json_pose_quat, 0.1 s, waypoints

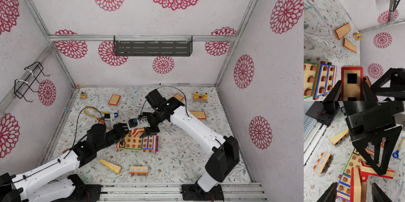R 223 1 233, -10 65 -76, 93 34 17, 56. L 259 56 207, 65 -69 -32, 0 -42 91, 31. Camera -130 -65 890, 63 1 -77, 0 -100 -1
{"right": {"position": [0.223, 0.001, 0.233], "rotation": [0.232, -0.513, -0.784, -0.262], "gripper": 0.056}, "left": {"position": [0.259, 0.056, 0.207], "rotation": [0.504, 0.791, 0.186, 0.293], "gripper": 0.031}}

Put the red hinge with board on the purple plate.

{"right": {"position": [0.226, 0.001, 0.220], "rotation": [0.228, -0.527, -0.779, -0.254]}, "left": {"position": [0.258, 0.057, 0.207], "rotation": [0.502, 0.793, 0.187, 0.291], "gripper": 0.000}}
